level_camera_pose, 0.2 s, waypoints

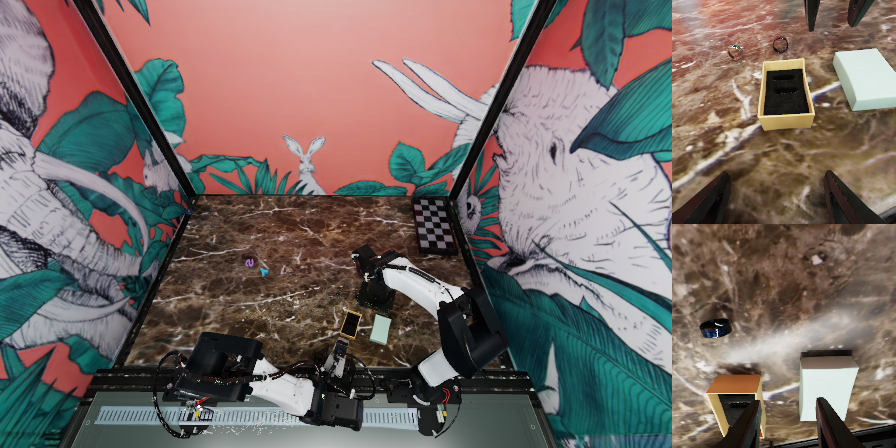R 123 813 335, 0 100 -4, 95 -2 -32, 37. L 17 854 218, 27 49 83, 93 8 -35, 70. Camera 874, 1 77 64, 100 -1 0
R531703334500600496595498468037 L504714304527549583593508465070

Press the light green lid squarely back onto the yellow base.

R534702328500600499595500469038 L506706305530543585594501467070
